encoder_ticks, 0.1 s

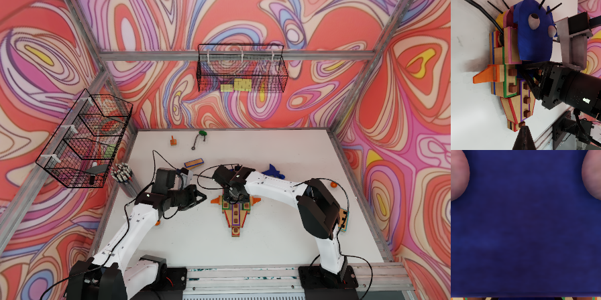R joints 52 119 91 -53 14 55, 294 17 59, 28 0 -96, -7 -100 -1, 31. L joints -12 64 40 -29 40 -33, 248 143 154, 32 -73 -61, -2 -64 77, 0. Camera -116 69 891, 63 -1 -78, -1 -100 0
2644,3401,3088,1449,2204,2677,31,1916,2774,2504,1716,2507,1671,0

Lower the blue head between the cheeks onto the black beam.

2641,3426,3076,1450,2190,2677,0,1916,2774,2504,1716,2507,1671,0
